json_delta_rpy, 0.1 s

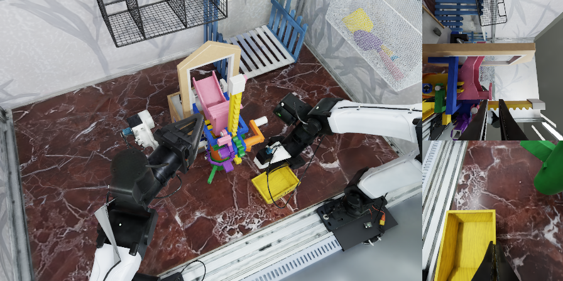R 175 -122 63, -8 58 -81, 99 12 -1, 4. L 223 67 347, 53 -85 2, -2 1 100, 19. Camera -105 181 857, 47 -21 -86, -40 -92 0

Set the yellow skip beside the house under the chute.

{"right": {"position": {"x": 0.2, "y": 0.4, "z": -0.1}, "grip": 0.00}, "left": {"grip": 0.21}}
